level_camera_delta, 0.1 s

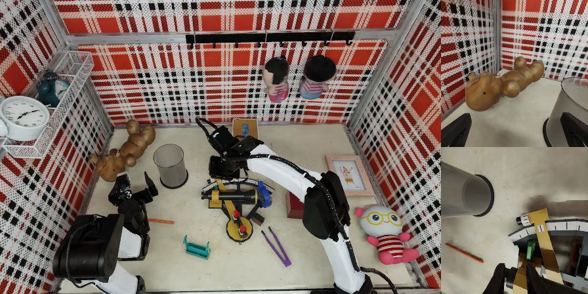R -25 759 505, -36 90 25, 93 36 6, 24. L -312 745 477, -34 5 94, 94 -8 34, 93. Camera 898, -1 77 64, 100 1 0

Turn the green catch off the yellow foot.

R501510493495501498499
